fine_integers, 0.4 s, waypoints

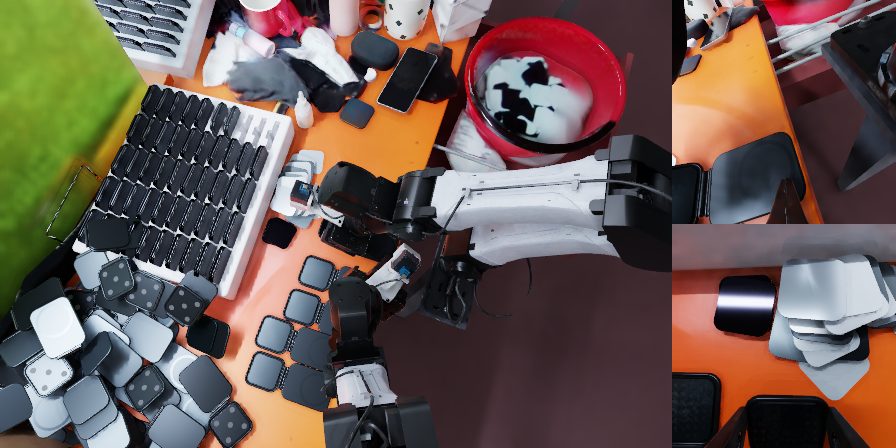R 234 -202 32, 49 2 -87, 3 -100 -1, 56. L 124 -177 17, -6 -86 -50, -94 22 -27, 0. Camera 146 7 770, 11 -28 -96, -93 -36 0
23372,-20162,3234,-30206,-480,-7975,5624,12417,-17708,1671,12797,-18995,10474,0

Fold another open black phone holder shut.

22084,-20295,3780,-29174,-272,-11425,4521,12201,-16860,271,13177,-19080,10088,0
